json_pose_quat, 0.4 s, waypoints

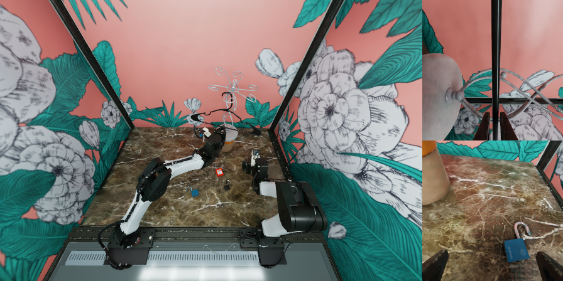R 383 -325 68, 86 -11 -50, -8 -99 9, 97. L 505 -135 238, 95 -31 0, 0 0 100, 11. Camera -52 -61 799, 64 -1 -77, 0 -100 1
{"right": {"position": [0.383, -0.325, 0.068], "rotation": [0.058, 0.865, -0.011, 0.499], "gripper": 0.097}, "left": {"position": [0.505, -0.135, 0.238], "rotation": [0.571, 0.572, 0.418, 0.415], "gripper": 0.011}}

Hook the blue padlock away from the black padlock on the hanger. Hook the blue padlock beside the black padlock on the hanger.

{"right": {"position": [0.387, -0.350, 0.064], "rotation": [0.052, 0.901, -0.003, 0.432]}, "left": {"position": [0.474, -0.121, 0.233], "rotation": [0.565, 0.582, 0.414, 0.412], "gripper": 0.030}}
